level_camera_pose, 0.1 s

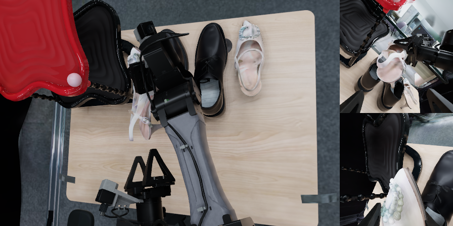R -310 637 182, -75 56 37, 66 65 37, 47. L -283 615 -37, -16 12 98, 72 -67 20, 92. Camera 867, -34 94 10, 94 34 0
R423659295425556537566565537047 L429654241484512598572433520092

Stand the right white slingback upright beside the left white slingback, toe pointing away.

R423659295425555537566564538004 L429654241484511598571433519092
